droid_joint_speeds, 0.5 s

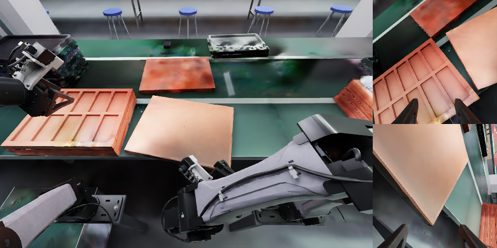R joints 96 105 58 -74 49 61, 99 -97 73, 78 -26 -57, 39 -51 77, 67. L joints 29 53 68 -67 33 57, 231 340 278, 71 -21 -67, -51 -81 -29, 49. Camera -86 -5 551, 62 2 -79, 1 -100 -1

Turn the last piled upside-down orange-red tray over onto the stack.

[0.28, 1.01, -0.04, -0.09, 0.20, 0.40, 0.26, -0.34, -0.43, 0.01, 0.11, 0.18, 0.05, 0.46]
